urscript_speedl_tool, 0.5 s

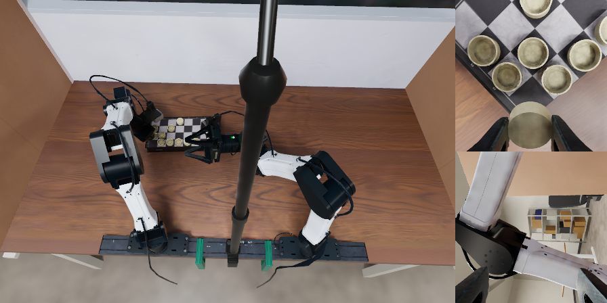R -107 678 421, -98 -13 -17, -12 99 -10, 57. L -302 885 601, 16 95 26, 76 5 -65, 29. Camera 996, 0 86 51, 100 -1 0

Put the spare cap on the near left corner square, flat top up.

speedl(in_tool([0.000, 0.000, 0.000, 0.00, 0.00, 0.00]), a=5) # right
rq_move(96) # right
speedl(in_tool([-0.005, -0.001, 0.023, -0.02, -0.22, 0.03]), a=5) # left
rq_move(189) # left
